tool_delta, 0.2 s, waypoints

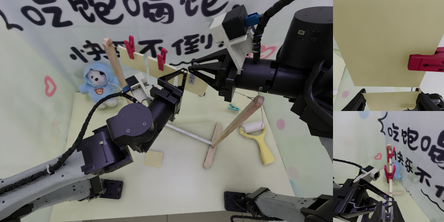R 61 269 224, -86 30 41, 43 1 90, 15. L 38 334 232, 54 2 84, 2 -100 1, 68. Camera 754, 0 91 41, 100 0 0

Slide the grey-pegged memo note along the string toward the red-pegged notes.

R496503501500500500493 L500498502499501500490
